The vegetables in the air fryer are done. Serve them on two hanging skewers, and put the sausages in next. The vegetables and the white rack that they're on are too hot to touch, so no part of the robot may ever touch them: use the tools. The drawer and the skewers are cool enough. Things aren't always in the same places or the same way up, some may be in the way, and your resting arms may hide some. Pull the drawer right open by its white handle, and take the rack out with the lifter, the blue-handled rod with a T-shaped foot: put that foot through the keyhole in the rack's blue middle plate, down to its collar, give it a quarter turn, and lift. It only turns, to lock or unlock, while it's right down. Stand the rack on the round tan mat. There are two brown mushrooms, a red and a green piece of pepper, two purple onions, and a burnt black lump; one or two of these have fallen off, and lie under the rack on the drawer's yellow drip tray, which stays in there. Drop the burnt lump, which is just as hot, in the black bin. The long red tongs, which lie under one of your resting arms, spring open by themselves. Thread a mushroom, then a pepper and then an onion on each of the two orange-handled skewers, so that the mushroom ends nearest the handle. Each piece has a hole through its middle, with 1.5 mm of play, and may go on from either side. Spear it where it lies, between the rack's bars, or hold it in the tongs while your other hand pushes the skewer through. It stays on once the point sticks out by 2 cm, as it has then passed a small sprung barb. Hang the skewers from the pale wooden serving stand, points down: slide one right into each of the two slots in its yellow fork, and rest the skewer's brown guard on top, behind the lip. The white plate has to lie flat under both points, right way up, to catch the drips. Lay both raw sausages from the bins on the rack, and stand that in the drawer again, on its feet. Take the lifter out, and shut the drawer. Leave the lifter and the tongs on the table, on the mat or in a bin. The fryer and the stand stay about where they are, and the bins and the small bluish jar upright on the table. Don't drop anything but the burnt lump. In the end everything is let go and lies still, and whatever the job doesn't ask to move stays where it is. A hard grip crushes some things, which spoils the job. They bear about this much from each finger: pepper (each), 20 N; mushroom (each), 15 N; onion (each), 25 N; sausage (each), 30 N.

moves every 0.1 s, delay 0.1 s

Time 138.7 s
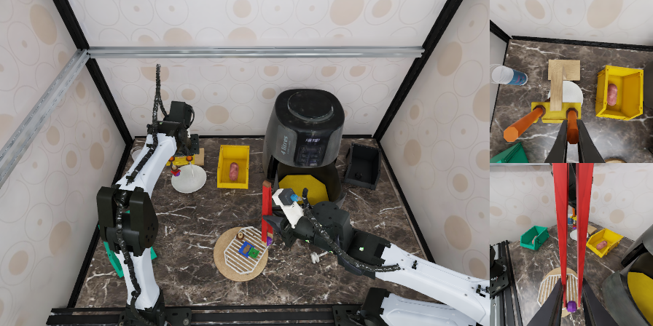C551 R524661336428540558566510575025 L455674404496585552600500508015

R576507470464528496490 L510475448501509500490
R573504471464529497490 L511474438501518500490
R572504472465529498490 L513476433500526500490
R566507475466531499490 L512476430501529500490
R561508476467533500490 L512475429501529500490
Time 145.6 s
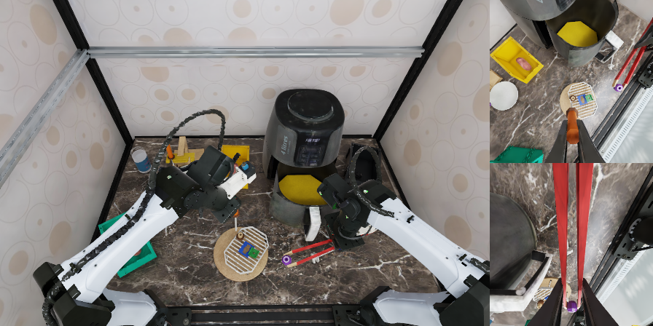C551 R569685326501600501526501403025 L500656341542584534562500422015

L511513506
L508514506
L504514505
L503513505
L501514504
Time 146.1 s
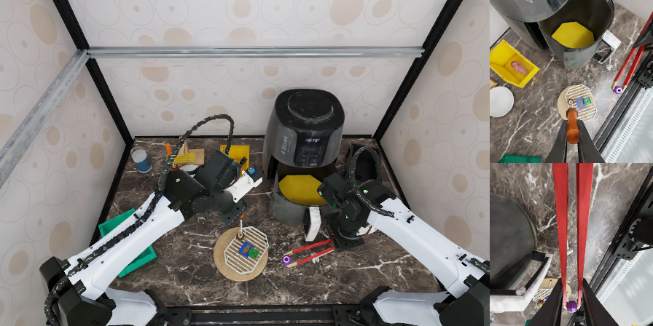C551 R569685326501600501526501403025 L503660342543584532560500420015

L500513503499498502490
L499509503
L500504504
L500503504
L499503504
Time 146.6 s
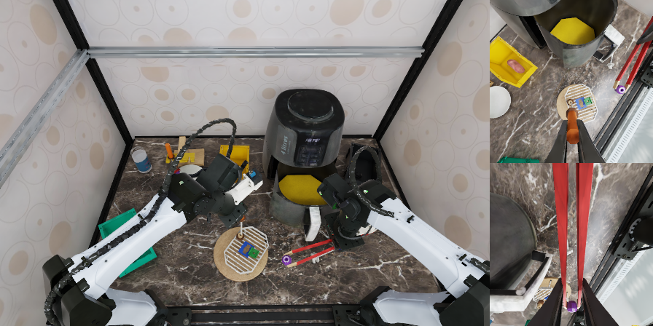C551 R569685326501600501526501403025 L503663342543585532560500420015

L499504503
L499504503
L499504503
L499504502
L499503502
L500502501
hold
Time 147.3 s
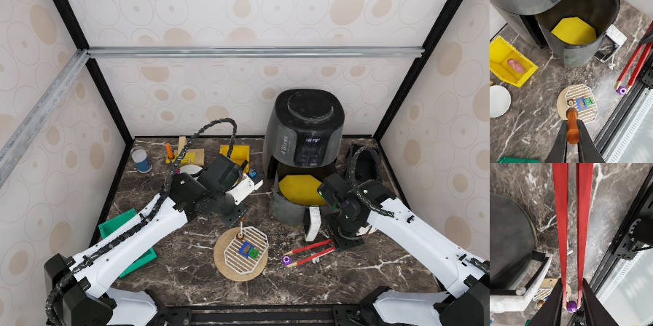C551 R569685326501600501526501403025 L503663342542585532561500421015

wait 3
L499499500
hold
L499500501
hold
L499502501
L499504501501500499490
L499506501
L499506501
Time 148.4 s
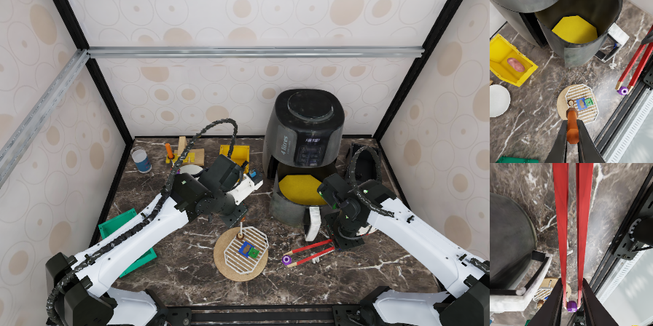C551 R569685326501600501526501403025 L503666342541586532561500421015

L499503502
L500501502
L499501502
L499501501
L498501501
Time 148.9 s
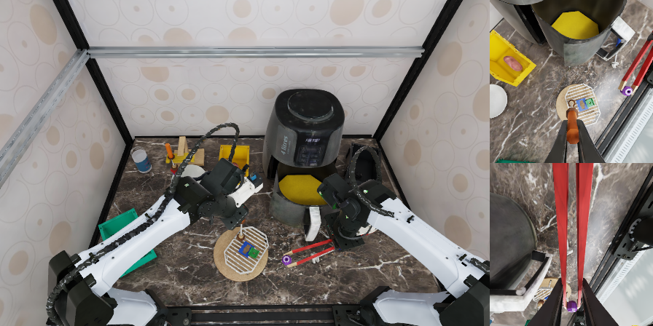C551 R569685326501600501526501403025 L503668342541586532561500421015

L499502501
L499504502
L500505503
L500508503
L500509503
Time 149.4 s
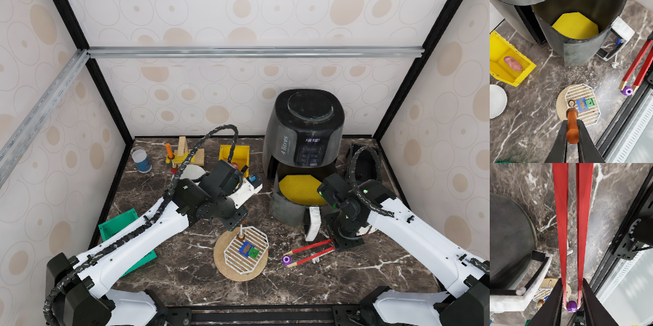C551 R569685326501600501526501403025 L503669342542585532561500421015

L501509503
L501506504
L501511503
L501513503501499499490
L500516502
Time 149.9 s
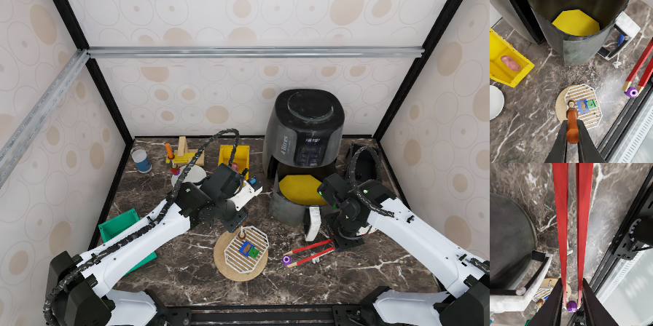C551 R569685326501600501526501403025 L503673343542585533561500421015

L499516501
L498510501500500499490
L498503500
L497500499500500500490
L497500498
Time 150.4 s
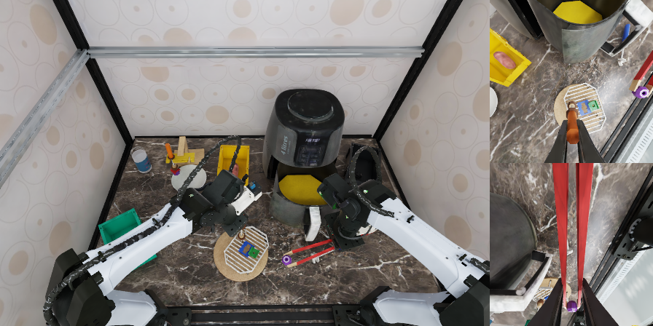C551 R569685326501600501526501403025 L503678343541585532561500421015

L495495498499500501490
L494491497
L494485496498500501490
L494480495
L493473494497500502490
L491470493497500503490
L492461494497500503490
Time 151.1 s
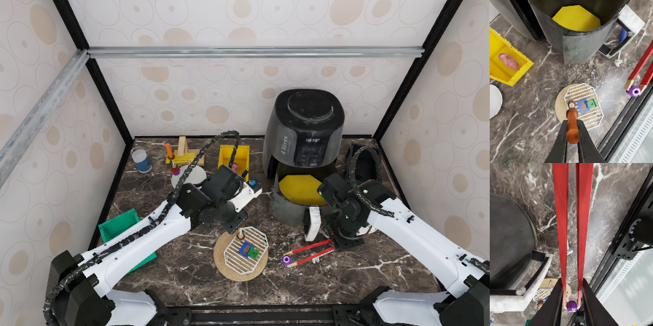C551 R569685326501600501526501403025 L503670342541585532562500421015

L492457494497500503490
L501463481498505502490
L508472467498511501490
L513485457498514502490
L515487456499515500490
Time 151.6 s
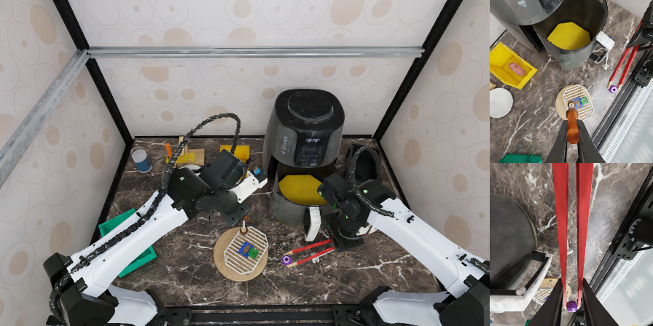C551 R569685326501600501526501403025 L507657336543586528555500416015

L510491469501511498490
L505493481502506497490
L499502489501503498490
L497512491
L498510495
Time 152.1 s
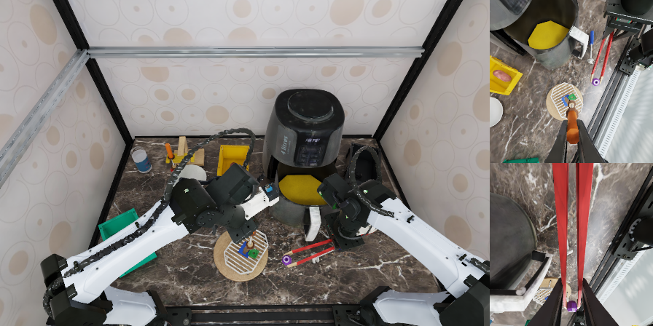C551 R569685326501600501526501403025 L510659327545586523546500411015

L499502497
L501493500502501497490
L501492499502501497490
L500493499
L500493499
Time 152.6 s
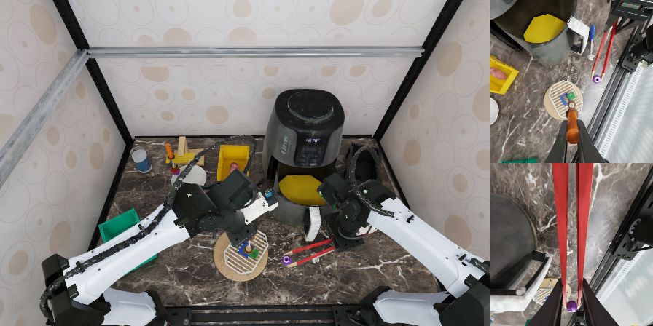C551 R569685326501600501526501403025 L510661327545587523546500411015

L500494499
L500495499
L500497499
hold
hold
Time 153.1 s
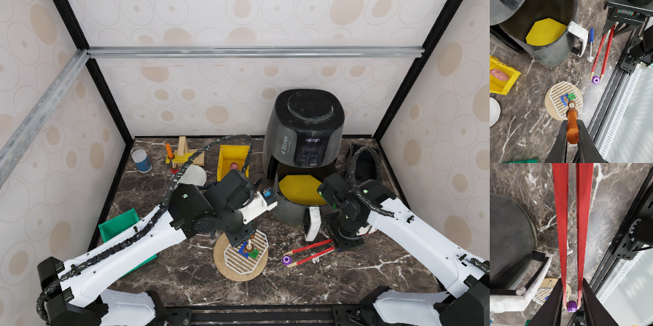C551 R569685326501600501526501403025 L509660327546585524546500411015

hold
L506503503500500499490
L510505506501500498490
L513510507
L513516507
L510519505
L507519504498500502490
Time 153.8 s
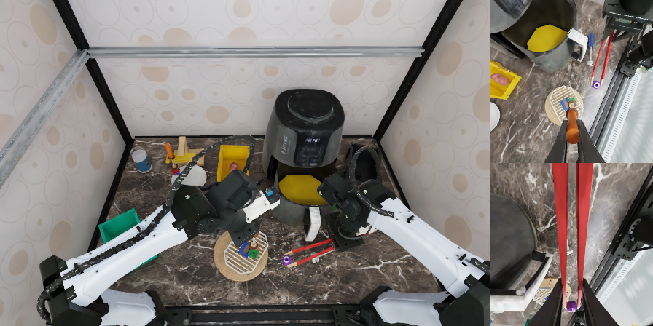C551 R569685326501600501526501403025 L512661329549584525545501411015

L504518502
L503517501
L502518500498500502490
L501517500498500502490
L501513500498499502490
